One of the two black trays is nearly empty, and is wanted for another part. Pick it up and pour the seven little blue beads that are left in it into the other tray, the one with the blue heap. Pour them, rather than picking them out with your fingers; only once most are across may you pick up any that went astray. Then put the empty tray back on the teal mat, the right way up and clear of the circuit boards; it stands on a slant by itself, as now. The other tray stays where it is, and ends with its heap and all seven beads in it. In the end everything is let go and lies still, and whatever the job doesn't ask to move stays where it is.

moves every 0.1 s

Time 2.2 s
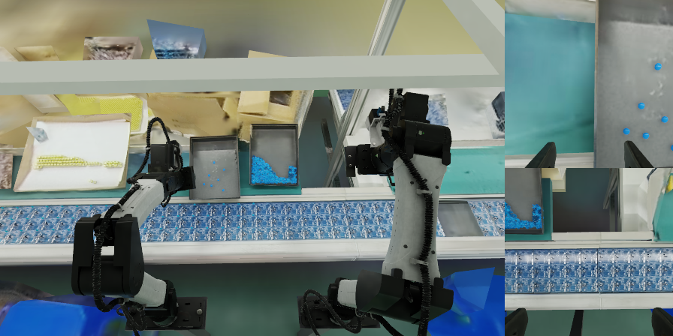C556 R568652353499590544600500501094 L447702380511579560599483504053

L502497505
L502497505
L502497505
L502497505
L502497505
L502497505
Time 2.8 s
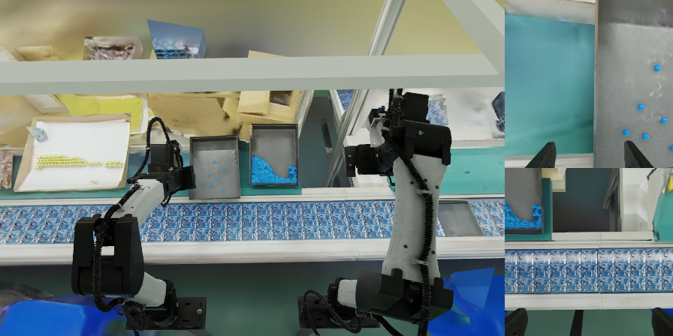C556 R568652353499590544600500501094 L447701380511579560598483504053

L502498505
L501499503
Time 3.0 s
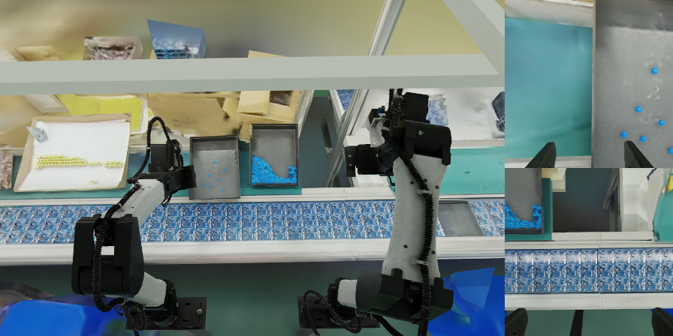C556 R568652353499590544600500501094 L447701381512578561598483504053

L500499502
hold
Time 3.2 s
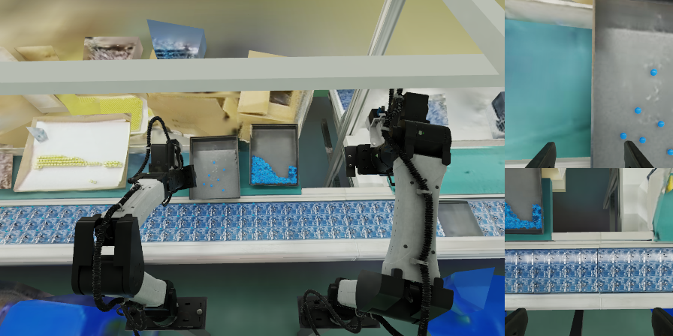C556 R568652353499590544600500501094 L447701381512578562598482504053

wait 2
L501502515503500500495
L502504528506500501495
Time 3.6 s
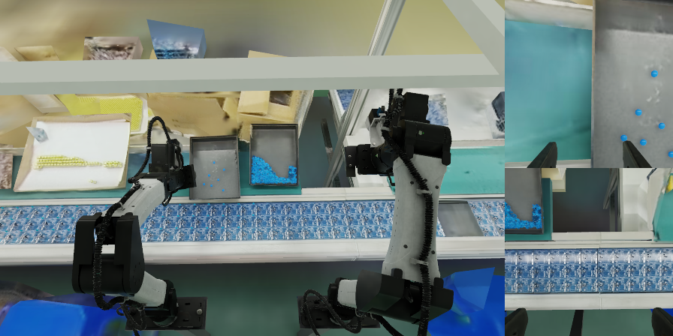C556 R568652353499590544600500501094 L447702382512578562598482504049

L504507534506501501492
L504503536506501501494
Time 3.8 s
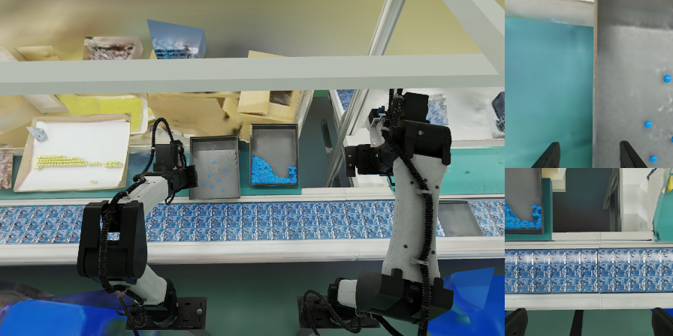C556 R568652353499590544600500501094 L448707385512579561598483503045

L503498532507500500500
L502498526506500500500
